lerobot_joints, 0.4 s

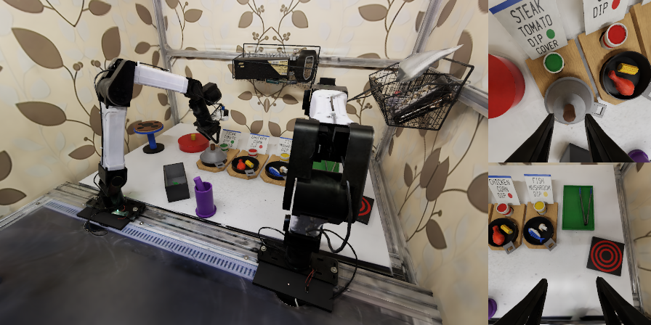R joints 4 55 56 -56 2 3, 251 -297 201, 56 0 -83, 0 -100 0, 68. L joints -25 106 87 -51 0 0, 388 128 118, 29 -14 -95, -42 -91 1, 46. Camera -390 -300 533, 80 29 -52, 34 -94 0
{"right_j1.pos": 3.8, "right_j2.pos": 55.3, "right_j3.pos": 55.6, "right_j4.pos": -56.3, "right_j5.pos": 2.3, "right_j6.pos": 3.0, "right_grip.pos": 73, "left_j1.pos": -25.3, "left_j2.pos": 106.5, "left_j3.pos": 86.8, "left_j4.pos": -51.1, "left_j5.pos": 0.3, "left_j6.pos": 0.5, "left_grip.pos": 49}

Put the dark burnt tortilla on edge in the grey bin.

{"right_j1.pos": 3.8, "right_j2.pos": 55.3, "right_j3.pos": 55.6, "right_j4.pos": -56.3, "right_j5.pos": 2.3, "right_j6.pos": 3.0, "right_grip.pos": 74, "left_j1.pos": -24.5, "left_j2.pos": 101.1, "left_j3.pos": 91.5, "left_j4.pos": -60.4, "left_j5.pos": -3.5, "left_j6.pos": 5.8, "left_grip.pos": 75}
